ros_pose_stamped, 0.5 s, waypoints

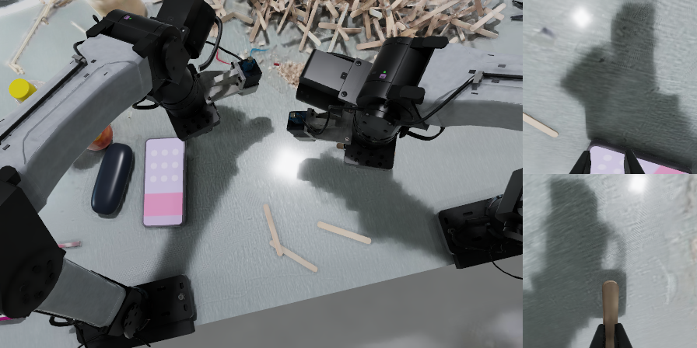R 157 -120 76, 0 0 -100, 91 -41 0, 9. L 267 118 80, -2 -2 -100, -98 -20 2, 26. Camera 11 6 707, 22 6 -97, -23 -97 -11
right_pose: {position: {x: 0.1566, y: -0.1199, z: 0.0765}, orientation: {x: -0.839, y: -0.544, z: 0.000, w: 0.002}}
right_gripper: {position: 0.0086}
left_pose: {position: {x: 0.2668, y: 0.1181, z: 0.0800}, orientation: {x: 0.774, y: -0.633, z: 0.000, w: 0.014}}
left_gripper: {position: 0.0261}

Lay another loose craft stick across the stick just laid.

right_pose: {position: {x: 0.1271, y: -0.0161, z: 0.0747}, orientation: {x: -0.651, y: -0.759, z: 0.003, w: -0.001}}
right_gripper: {position: 0.0039}
left_pose: {position: {x: 0.3404, y: 0.1448, z: 0.0704}, orientation: {x: 0.931, y: -0.365, z: -0.006, w: 0.002}}
left_gripper: {position: 0.0289}
